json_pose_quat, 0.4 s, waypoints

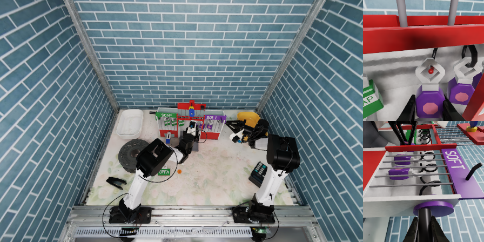R 464 -238 171, 49 87 -1, 3 0 100, 17. L 472 -30 129, 96 -29 -5, -29 -96 1, 34. Camera -126 60 893, 64 -1 -77, 0 -100 1
{"right": {"position": [0.464, -0.238, 0.171], "rotation": [0.168, 0.187, 0.686, 0.683], "gripper": 0.017}, "left": {"position": [0.472, -0.030, 0.129], "rotation": [0.105, 0.717, -0.102, 0.681], "gripper": 0.034}}

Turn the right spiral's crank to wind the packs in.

{"right": {"position": [0.462, -0.236, 0.175], "rotation": [0.160, 0.178, 0.688, 0.685], "gripper": 0.012}, "left": {"rotation": [0.107, 0.715, -0.103, 0.683], "gripper": 0.000}}
